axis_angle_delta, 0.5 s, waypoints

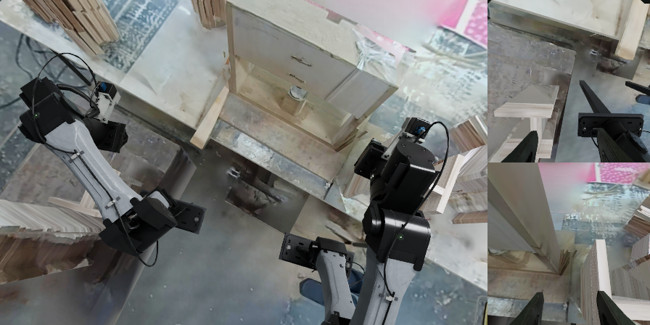R 256 -241 329, 76 -11 -64, -15 -99 -1, 52. L 135 374 226, 22 -1 -98, 5 -100 2, 61. Camera 2 1 968, 21 6 -98, 28 -96 1

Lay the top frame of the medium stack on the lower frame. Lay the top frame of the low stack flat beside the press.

right position: -0.2 -3.5 1.3; rotation: 0.05 0.63 -0.78 3.7; gripper: 4.2
left position: -7.4 4.2 -4.0; rotation: 0.03 0.82 -0.56 7.0; gripper: 4.7
